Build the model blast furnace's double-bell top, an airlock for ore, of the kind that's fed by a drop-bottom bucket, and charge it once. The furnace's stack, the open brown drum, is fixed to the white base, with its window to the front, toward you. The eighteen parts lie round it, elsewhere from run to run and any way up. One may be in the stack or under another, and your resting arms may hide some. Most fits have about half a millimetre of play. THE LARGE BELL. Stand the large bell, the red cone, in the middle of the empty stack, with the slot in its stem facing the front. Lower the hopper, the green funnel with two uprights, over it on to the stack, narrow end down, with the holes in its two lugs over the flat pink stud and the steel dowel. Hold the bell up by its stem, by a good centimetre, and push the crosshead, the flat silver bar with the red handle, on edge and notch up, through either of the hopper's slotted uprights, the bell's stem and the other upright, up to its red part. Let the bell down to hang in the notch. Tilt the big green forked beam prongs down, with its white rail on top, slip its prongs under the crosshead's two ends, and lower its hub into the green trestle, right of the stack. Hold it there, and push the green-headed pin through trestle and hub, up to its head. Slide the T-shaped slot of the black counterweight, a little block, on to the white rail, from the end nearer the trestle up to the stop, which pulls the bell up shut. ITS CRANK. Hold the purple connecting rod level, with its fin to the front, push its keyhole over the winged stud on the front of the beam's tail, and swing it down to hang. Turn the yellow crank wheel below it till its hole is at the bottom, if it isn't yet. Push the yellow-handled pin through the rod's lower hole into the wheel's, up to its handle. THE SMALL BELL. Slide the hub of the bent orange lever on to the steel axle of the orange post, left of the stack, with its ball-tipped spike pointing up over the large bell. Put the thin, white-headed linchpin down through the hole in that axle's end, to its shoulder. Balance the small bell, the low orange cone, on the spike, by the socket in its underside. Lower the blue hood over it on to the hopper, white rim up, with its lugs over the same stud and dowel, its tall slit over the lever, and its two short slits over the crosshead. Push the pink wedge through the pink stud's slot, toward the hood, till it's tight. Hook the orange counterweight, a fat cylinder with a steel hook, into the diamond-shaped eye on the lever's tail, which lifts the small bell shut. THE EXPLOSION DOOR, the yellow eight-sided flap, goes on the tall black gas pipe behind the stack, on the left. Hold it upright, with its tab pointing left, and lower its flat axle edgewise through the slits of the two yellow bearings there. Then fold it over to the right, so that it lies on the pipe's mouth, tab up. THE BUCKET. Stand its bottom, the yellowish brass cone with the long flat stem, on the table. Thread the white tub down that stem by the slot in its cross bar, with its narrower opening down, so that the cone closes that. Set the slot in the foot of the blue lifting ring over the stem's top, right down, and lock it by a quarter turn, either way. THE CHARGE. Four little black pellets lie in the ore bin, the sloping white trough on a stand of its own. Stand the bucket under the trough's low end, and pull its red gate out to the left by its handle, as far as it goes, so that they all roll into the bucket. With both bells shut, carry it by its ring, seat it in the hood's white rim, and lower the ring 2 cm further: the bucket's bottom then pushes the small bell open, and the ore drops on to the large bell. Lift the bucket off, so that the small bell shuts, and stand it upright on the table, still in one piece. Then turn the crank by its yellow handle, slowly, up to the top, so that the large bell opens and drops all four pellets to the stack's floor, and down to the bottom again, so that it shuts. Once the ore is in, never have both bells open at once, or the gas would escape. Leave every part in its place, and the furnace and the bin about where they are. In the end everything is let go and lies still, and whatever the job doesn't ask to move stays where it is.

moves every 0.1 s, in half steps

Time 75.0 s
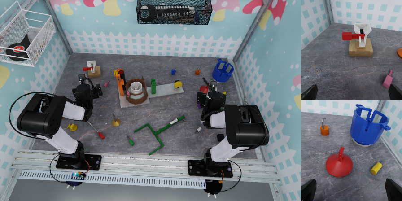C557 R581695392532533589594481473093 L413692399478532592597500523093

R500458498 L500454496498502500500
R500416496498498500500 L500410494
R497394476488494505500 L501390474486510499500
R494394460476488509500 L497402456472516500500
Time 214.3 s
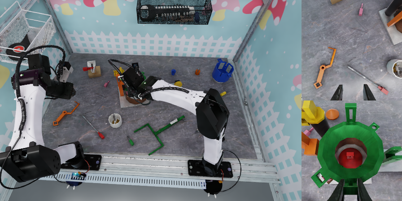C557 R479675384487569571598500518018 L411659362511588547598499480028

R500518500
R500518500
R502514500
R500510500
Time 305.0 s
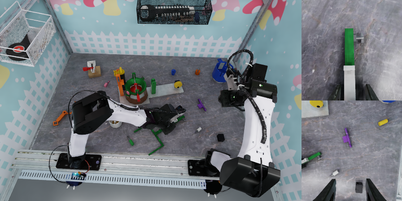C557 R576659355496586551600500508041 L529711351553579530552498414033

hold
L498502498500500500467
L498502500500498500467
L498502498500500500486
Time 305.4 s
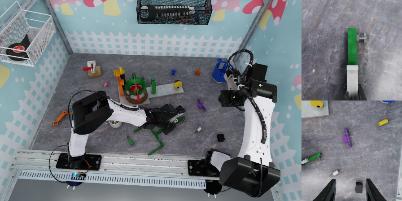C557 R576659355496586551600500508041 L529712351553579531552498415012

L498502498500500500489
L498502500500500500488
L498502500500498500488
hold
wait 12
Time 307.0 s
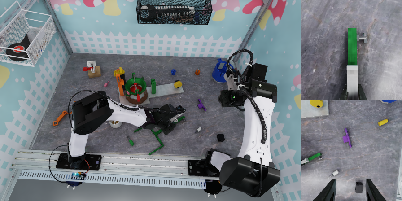C557 R576659355496586551600500508041 L529711351553579531552498415012

L498478500
L498456498
L502428500
L506398504
L512388505
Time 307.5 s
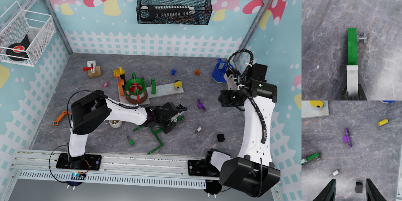C557 R576659355496586551600500508041 L528708351549582530553499415012

L518368505504502492490
L516364505504502492490
L512366503502502494490
L506364500502502494490
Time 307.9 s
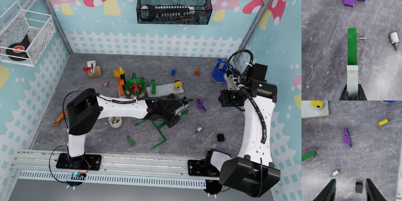C557 R576659355496586551600500508041 L532694353550581530553499415012

L500364498502502494490
L492364494
L490362499502502494490
L486360503502504492490
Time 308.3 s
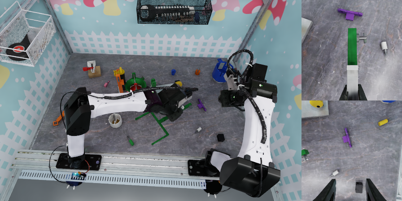C557 R576659355496586551600500508041 L533679353550581530553499415012

L484364505502504492490
L493380524499510490490
L503396546499514488490
L509416556499516486490
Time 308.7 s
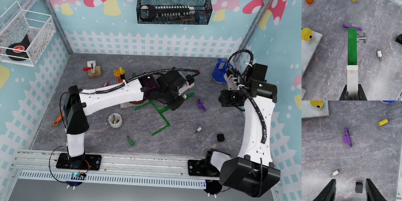C557 R576659355496586551600500508041 L533663359555578531552497415012

R488506509499500510500 L516446563499520488490
R477514517499502522500 L519470559497526490490
R465518526502504532500 L524470563497528488490
R458520528502504538500 L520460567501528484490
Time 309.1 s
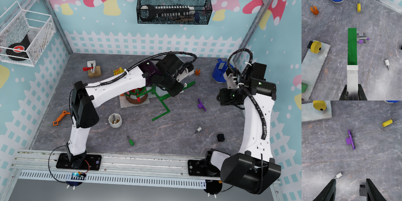C557 R574660357491585551600507506041 L535662373558577527548494412012

R452524529502504542500 L518450567505530480490
R450526529501504544500 L514446565507530478490
R450526529501506544496 L510446566509530477490
R448524529503504546500 L504450566509530475490
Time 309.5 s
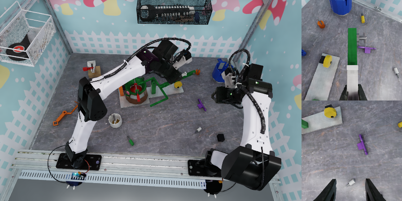C557 R570662361478582553597524503039 L535658388566572524540493409012

R446524529503504546500 L500452566511530477490
R444522531503504546500 L492456565513532475490
R444522533503502546500 L490456565515532475490
R446518531503502546500 L485458559515532475490
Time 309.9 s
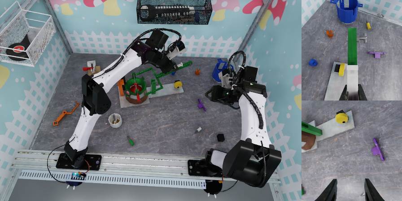C557 R564665366464576554591542500037 L532658403572566521533494406012

R442520533503504550500 L491480551517528475490
R438522536503504554500 L492506535515528477490
R446516529503502544500 L501508514513524481490
R446514533503502548500 L510500501515520481490
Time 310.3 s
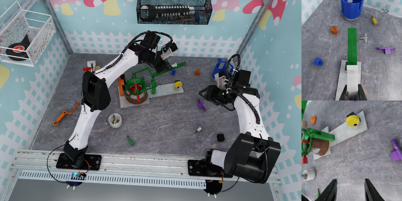C557 R558668371452567556580560497037 L527668411574565517528493404012

R442512539505504552500 L518484497519518477490
R434520542505504558495 L518484493517516477490
R430522544506504562495 L517484489513516479490
R433512548508504562500 L518476491511514481490
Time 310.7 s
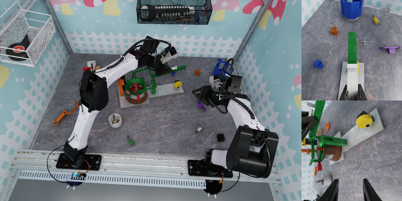C557 R551674376439554558562578494033 L528673411577562518526496403012

R435504552510506564500 L515468489509514483490
R439498552512506561500 L513460487507514484490
R441494549513506559500 L513458485505514484490
R444486545515504555500 L511456483505514486490
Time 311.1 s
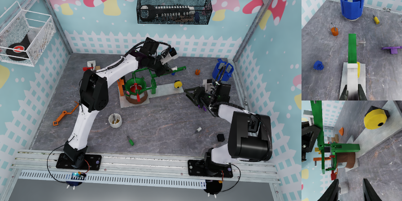C557 R543679383430536561538592489033 L529674412577561519526497403012

R450478541517504549500 L511456483505514486490
R466468528518502537500 L511458483505512486490
R469466522518502531500 L511458483505512486490
R473472518518502527500 L509458483505512486490
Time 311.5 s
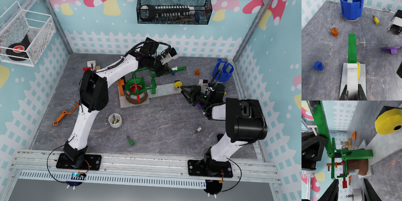C557 R539679389426520564520598493033 L529674412577561519525498403012

R473484510511500523500 L509456483503512486490
R476492505507502522500 L509456483503512486490
R480488505509504520500 L509456483503512486490
R480492505507504518500 L509456483503512488490
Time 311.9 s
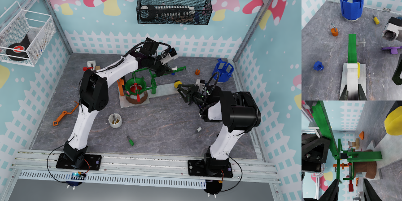C557 R536679391425511565510599495033 L529674412577560519525498403012

R486494501505502514500 L509456483503512488490
R488494501505502512500 L509456483503512486490
R488496501505502512500 L509456483503512486490
R486502501503502512500 L509456483503512488490
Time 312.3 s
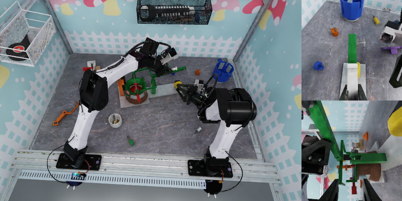C557 R535679392425506565504600495033 L529674412577560519525498403012

R486500499503502510500 L509456483503512488490
R490494499504502506500 L509456483503512486490
R494492496506502504500 L509456483503512486490
R496496496 L509456483503512486490
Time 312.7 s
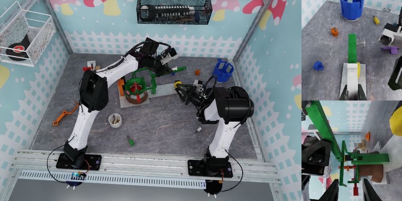C557 R535678392425503566501600497033 L529674412577560519525498403012

R496500496 L509456483503512488490
R494502494 L509456483503512488490
R494502494 L509458483503512488490
R494504494 L509458483503512488490
R494504494 L509458485503512488490
R494504494 L509458485503512488490
R494504494 L509458485503512488490
R494504494 L509458485503510488490
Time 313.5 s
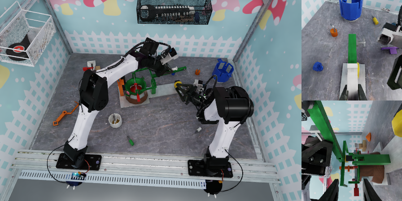C557 R535678392425502566501600498033 L529674411578560518524498403012

R494504494 L509458485503510488490
R494504494 L509458485503510488490
R496504494 L509458485503510488490
R498506494 L509458485503510488490
R500506496 L509458485503510488490
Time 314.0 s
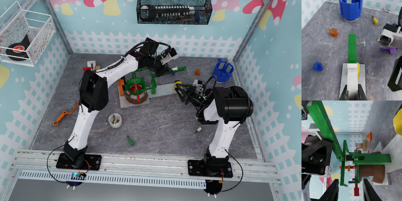C557 R534678392425502566501600498033 L529674411578560518524498403012

R500504498 L509458485503510488490
R500504496 L509458485503510488490
R500504496 L507462488503508490490
R498504496 L502466494504504494490
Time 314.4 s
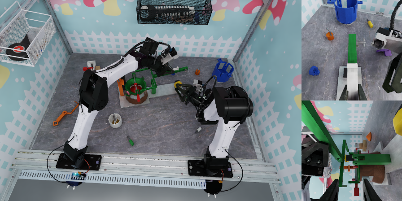C557 R534678392425502566501600498033 L530672410581557514520496402012

R500504498 L500472498506502496490
R498504496 L498478502
R500504496 L498484504
R500504498 L496490504
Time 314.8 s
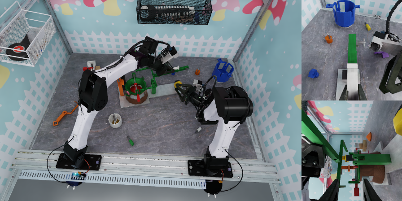C557 R534678392425502566501600498033 L531670409582556513519496402012

R500504498 L496490506
R500504496 L496490506
R500504496 L496490506
R500504496 L496490506
R500504498 L496490506
R500504498 L496490506
R500504498 L496490506
R500504498 L496492506
R500504498 L496494506
R500504498 L496496506
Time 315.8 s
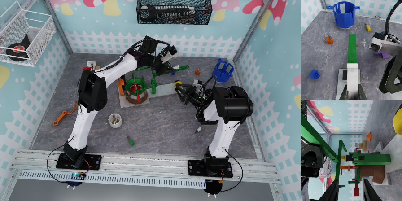C557 R534678392425502566501600498033 L531669409582555514518497402012

R500504498 L498498504
R500504498 L498500504
L498500504
L498500504
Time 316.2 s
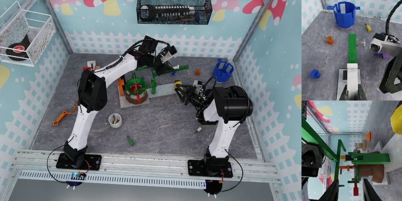C557 R534679392425502566501600497033 L531669409582555514519497402012

L498500504
L498500504
L498498504504498492490
L498496502505498484490
L496496502507500478490
L502492504508500471490
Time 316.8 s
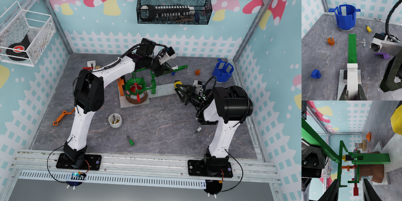C557 R534679392425502566501600497033 L529669409585550516519499402012

L506488506508502469490
L504492506506502470490
L504492504506502472490
L500494500507502474490
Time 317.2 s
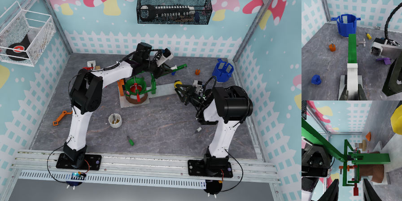C557 R534679392425502566501600497033 L528671409590540518519500402012

L500490500505502478490
L502488500505502482490
L504486502503502488490
L504490500502502492490
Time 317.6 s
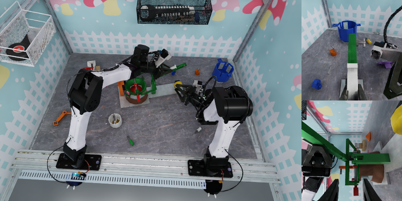C557 R534679392425502566501600497033 L528670410593533518519501402012

L504494498
hold
hold
hold
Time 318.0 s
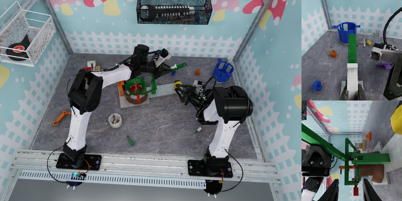C557 R534679392425502566501600497033 L529669410593532518519501402012

hold
hold
L500504498
L500506498
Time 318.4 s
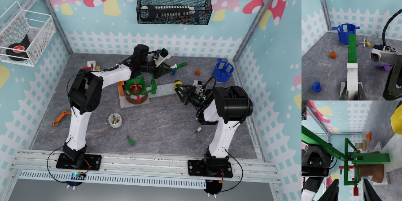C557 R534679392425502566501600497033 L529669410593531518518500402012

L500506498
L500504500
L500504500
L496506498
L490510499500500498490
L486512497
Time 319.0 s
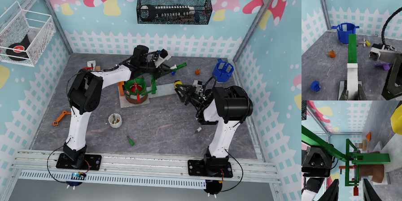C557 R534679392425502566501600497033 L528670409594531517518500402012

L484510499502500498490
L490502503
L496496502
L500494502
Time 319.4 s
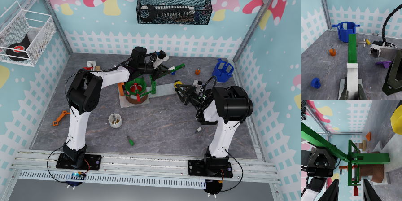C557 R534679392425502566501600497033 L526671409594530518519500402012

L500496500
hold
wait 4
L494504498
L490506497
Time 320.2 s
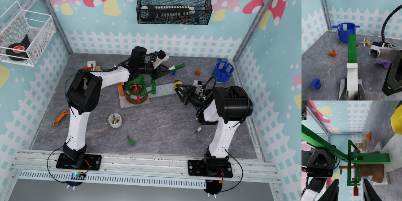C557 R534679392425502566501600497033 L526671409594530518518500402012

L488508497
L486506499
L486506499
L486506499500500500490
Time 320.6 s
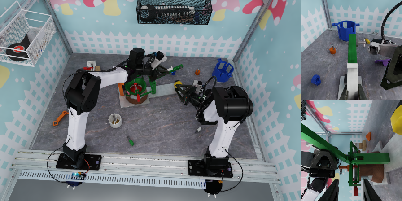C557 R534679392425502566501600497033 L524672408594530518519499402012

L492504498
hold
hold
hold
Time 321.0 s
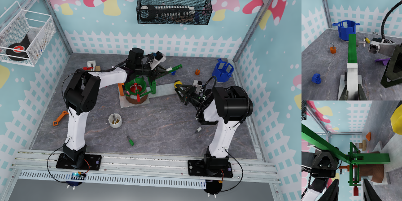C557 R534679392425502566501600497033 L523672408594530518519499402012

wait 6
L500508500
L500516500
L500520500
L500524502
L500522502
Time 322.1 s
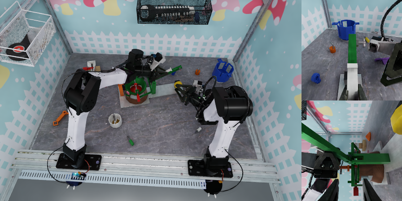C557 R534679392425502566501600497033 L523673408594529518519500402012

L500526504
L500532504
L500536504
L500534504
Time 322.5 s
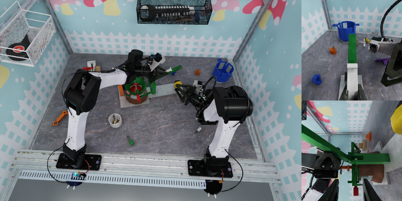C557 R534679392425502566501600497033 L523673408594528518518502402012

L500534504496498504490
L500534504496500504490
L500534504494498504490
L500532504494498504490
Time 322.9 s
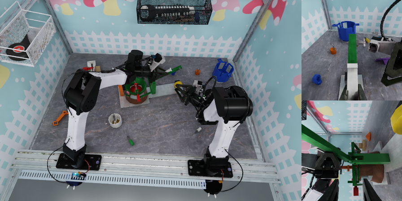C557 R534679392425502566501600497033 L523673408594528518518502402012

L502532504494498504490
L502532504494498504490
L502530504494498504490
L502532504494498504490
L502530504494498504490
L500532504494498504490
L502530504494498504490
L502530504494498504490
L502520504494498504490
L504510504494500504490
L504500504494500504490
L506490502494500504490
L506490502494500504490
L506492502494498502490
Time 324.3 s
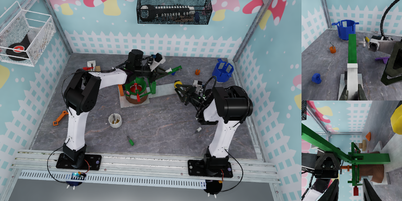C557 R534679392425502566501600497033 L523673408594529518518502402012

L504492504
L504492504
L504492506
L504492504
L502492506
L502492506
L504492506
L504492504
L504492504
L504492506
L502492506
L502492506
L504492506
L504492504
L504492504
L504492506
L502492506
L504488508
L507486510494498502490
L506486508494498502490
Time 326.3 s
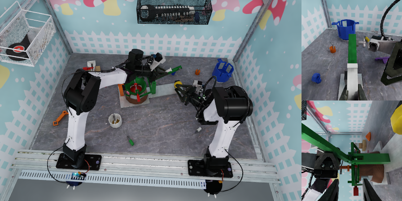C557 R534679392425502566501600497033 L523673408594530517518501402012

L506486508
L504498504
L502502502498498500490
hold
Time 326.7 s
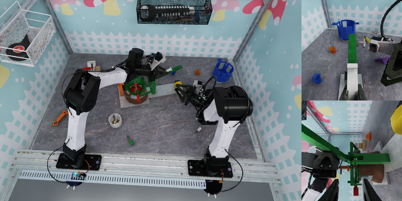C557 R534679392425502566501600497033 L523672408594530517518501402012

hold
hold
hold
hold
hold
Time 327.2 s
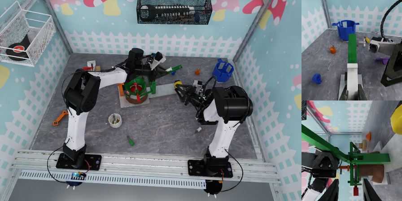C557 R534679392425502566501600497033 L523672408594530517518501402012

hold
hold
hold
hold
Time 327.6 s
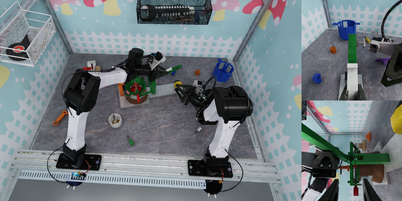C557 R534679392425502566501600497033 L523672408594530518519500402012

hold
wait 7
L500506500
L500514500
L500520500
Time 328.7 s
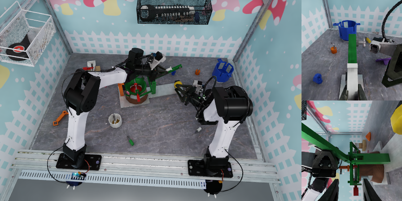C557 R534679392425502566501600497033 L523672409594530519519501402012

L500526500
L500532498
L500542498
L498548498
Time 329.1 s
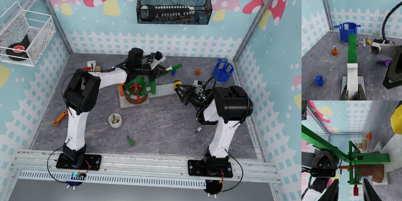C557 R534679392425502566501600497033 L523671409594528519519502402012

L498548498494500504490
L498550496492500504490
L500548498492500504490
L500546498492500504490
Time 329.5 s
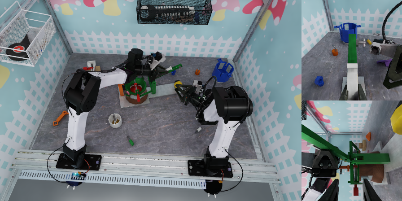C557 R534679392425502566501600497033 L523671409594527519519503402012

L500546498492500504490
L498544498492500504490
L498546496492500506490
L498546496492500506490
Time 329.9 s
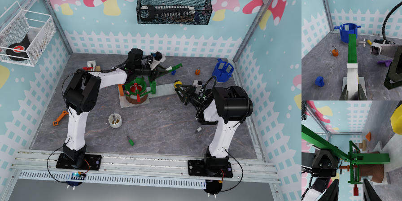C557 R534679392425502566500600497033 L523671409594527520519503402012

L498546496490500507490
L498546496490500507490
L498546496490500507490
L498548496490500507490
L498548496490500507490
L498544496492500506490
L498538496492500504490
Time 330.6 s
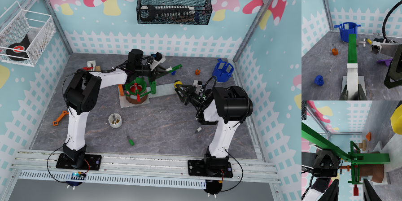C557 R534679392425502566500600497033 L523672409594527519519503402012

L498538496492500504490
L498538496492500504490
L498538496492500504490
L498540496492500504490
L498538496492502506490
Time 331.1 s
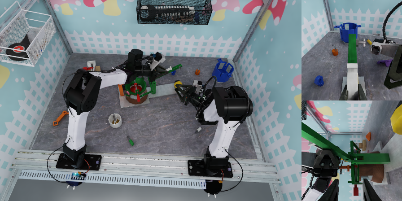C557 R534679392425502566500600497033 L523672409594527520520502402012

L500538496492502506490
L500538496492502506490
L500538496492502506490
L500538496492502506490
L500528494492502506490
L500518494492502506490
L500508492492502506490
L501500490492502506490
L502500492492502506490
